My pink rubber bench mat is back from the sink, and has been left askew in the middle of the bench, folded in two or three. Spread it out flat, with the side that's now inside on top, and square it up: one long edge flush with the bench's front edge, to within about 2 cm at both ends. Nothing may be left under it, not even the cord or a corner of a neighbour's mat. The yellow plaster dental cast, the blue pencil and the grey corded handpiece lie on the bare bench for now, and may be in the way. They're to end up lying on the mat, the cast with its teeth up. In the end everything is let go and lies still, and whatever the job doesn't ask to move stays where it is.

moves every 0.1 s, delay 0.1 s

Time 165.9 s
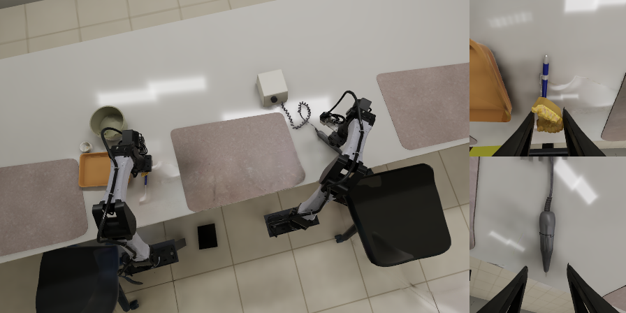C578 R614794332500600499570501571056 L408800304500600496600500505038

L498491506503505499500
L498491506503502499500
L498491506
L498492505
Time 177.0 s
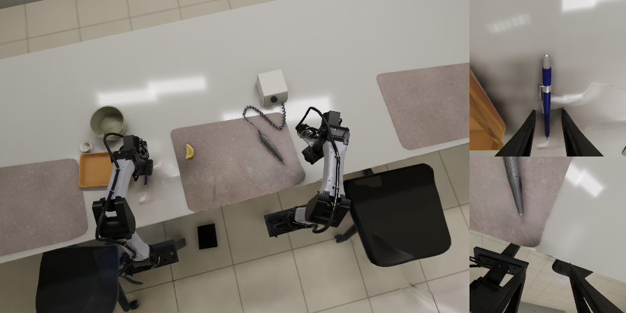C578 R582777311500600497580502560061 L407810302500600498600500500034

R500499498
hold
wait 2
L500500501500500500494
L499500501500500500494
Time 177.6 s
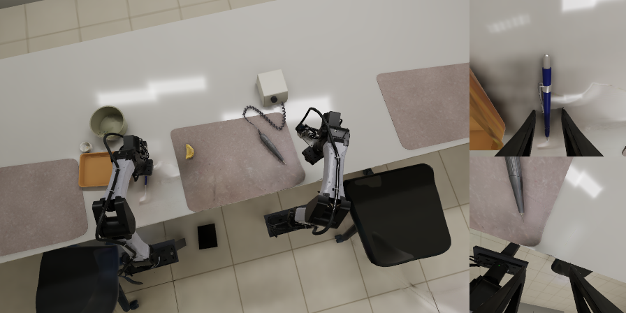C578 R582776311500600498579501561061 L407810302500600498600500500033

L499500501500500500489
L500499501501500500489
L500499501501500500489
L500499501501500500490
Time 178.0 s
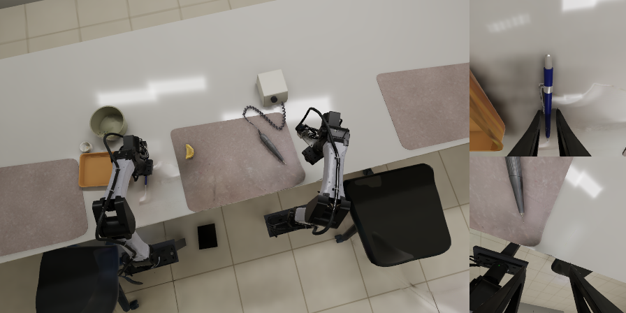C578 R582776311500600498579501561061 L406810302500600497600500501018

L504483499500502500492
L507466499500503500493
L533460499502505500495
L556459505507506500495
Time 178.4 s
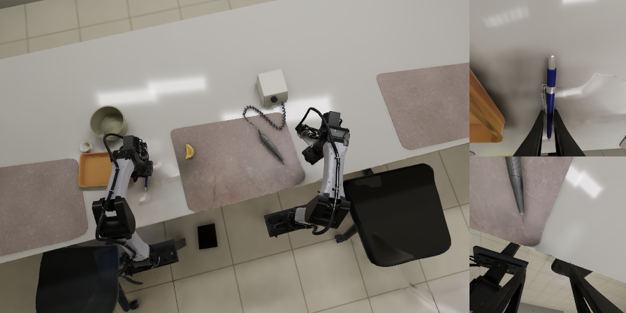C578 R582776311500600498579501561061 L407808299501600492600499500013

L579466502507507500504
L586474498506505499500
L585480495505502499500
L584482493505501499500
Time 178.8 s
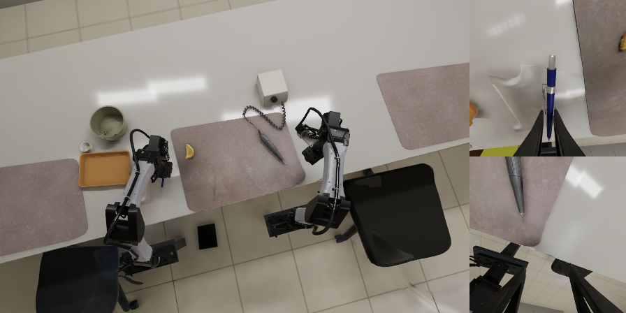C578 R582776311500600498579501561061 L431803298498600494599501489013

L585482494505500498500
L585486494504500498500
L570505495502500498500
L555524494500500499500
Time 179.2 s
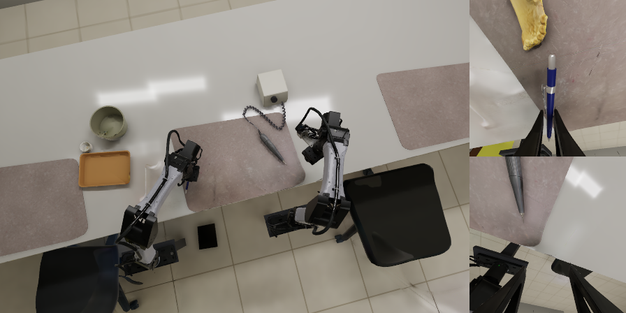C578 R582776311500600498579501561061 L455799295498600498599501484013

L531528496
L516523500
L508511498
L505506495
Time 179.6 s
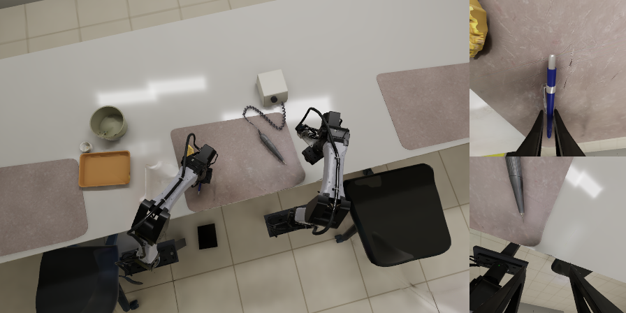C578 R582776311500600498579501561061 L468808294498600499599502484013

L505504494
L505503495
L505503495
L505503495
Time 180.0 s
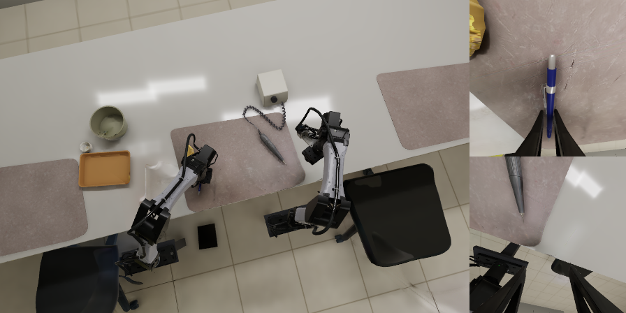C578 R582776311500600498579501561061 L468809294498600499599502485013

L505502496
L504502496
L502501498
hold
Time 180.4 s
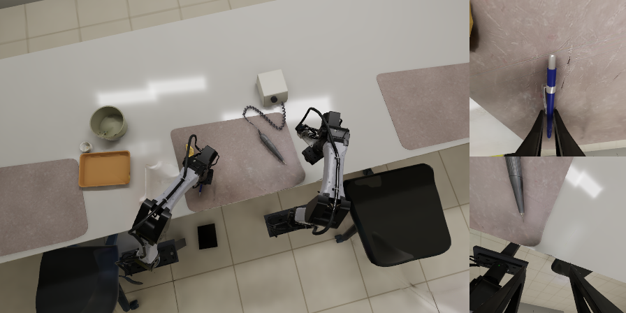C578 R582776311500600498579501561061 L469809293498600498599501484013

hold
hold
L500499500500500500532
L500499500500500500532
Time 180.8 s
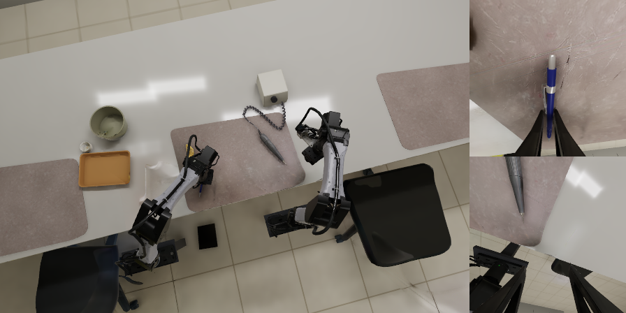C578 R582776311500600498579501561061 L469809293498600498599501484020

L500499500501500500517
hold
hold
hold
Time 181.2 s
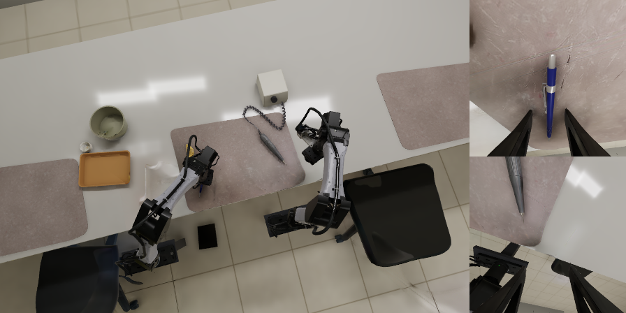C578 R582776311500600498579501561061 L469810293498600498599501484044

L500488501
L500478501
L494461498
L491445499504500498500
L476438491506500496500
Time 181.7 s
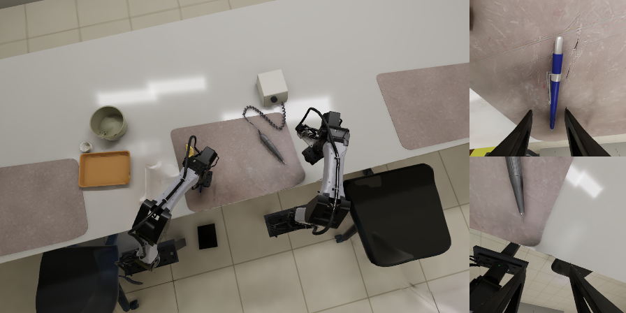C578 R582776311500600498579501561061 L466807289495600492599503484044

L462438485508501495500
L446448473505501497500
L439459465
L439465463
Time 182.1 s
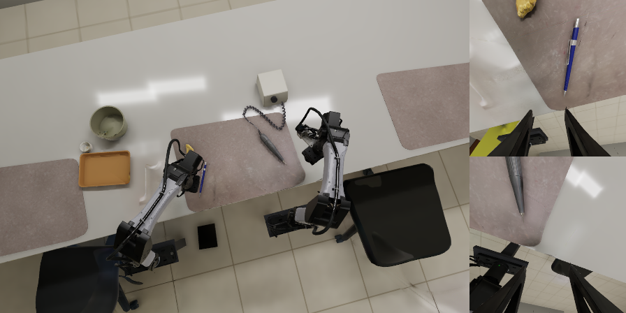C578 R582776311500600498579501561061 L457791284499600498599501485044

L440465462502503499500
L449468469503503499500
L458473474502504499500
L474485485501504500500
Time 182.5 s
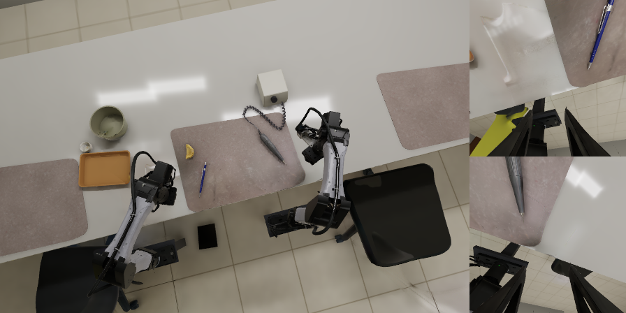C578 R582776311500600498579501561061 L436779270500600498599500487044

L486493492501504500500
L494497496500504500500
L495497497
L495496497
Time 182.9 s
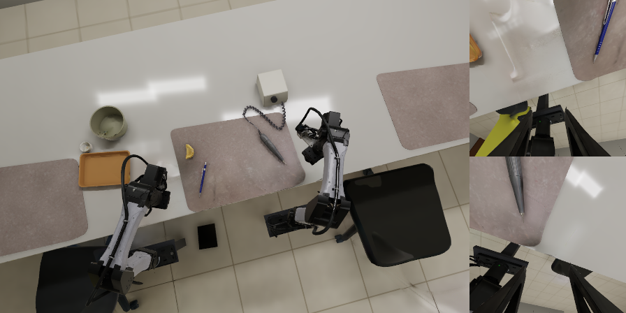C578 R582776311500600498579501561061 L432777268500600498599500484044

L495496497
L496496498
L498497499
hold
